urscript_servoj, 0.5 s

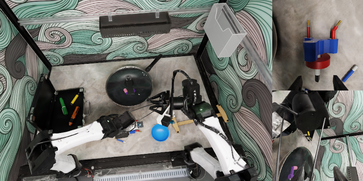R joints 13 55 53 -32 -62 -102, 202 -107 310, 19 94 -27, 36 19 91, 42. L joints -63 86 57 -40 -13 27, 181 28 100, 35 -20 -91, -94 -7 -34, 45. Camera -116 -31 968, 52 -2 -86, -9 -100 -3
servoj([0.2273, 0.9624, 0.9237, -0.5618, -1.0799, -1.7771]) # right
rq_move(138) # right
servoj([-1.1050, 1.5074, 0.9891, -0.6986, -0.2234, 0.4714]) # left
rq_move(132) # left

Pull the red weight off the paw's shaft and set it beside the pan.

rq_move(139) # right
servoj([-1.1293, 1.5225, 1.0251, -0.6664, -0.2662, 0.4971]) # left
